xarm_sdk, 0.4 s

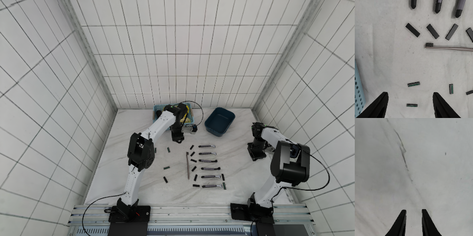R 280 -397 51, -13 -14 -98, -99 -4 14, 22. L 377 54 129, 1 -15 -99, -100 -6 0, 57. Camera -118 61 892, 65 0 -76, 0 -100 -1
right.set_servo_cartesian([279.8, -396.7, 51.0, 172.0, -7.5, -86.5])
right.set_gripper_position(202)
left.set_servo_cartesian([377.4, 53.7, 129.3, -179.9, -8.7, -86.4])
left.set_gripper_position(522)

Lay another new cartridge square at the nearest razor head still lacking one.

right.set_servo_cartesian([279.9, -396.6, 51.0, 171.9, -7.4, -86.6])
right.set_gripper_position(199)
left.set_servo_cartesian([390.9, 117.2, 121.6, -177.1, -11.3, -87.8])
left.set_gripper_position(528)
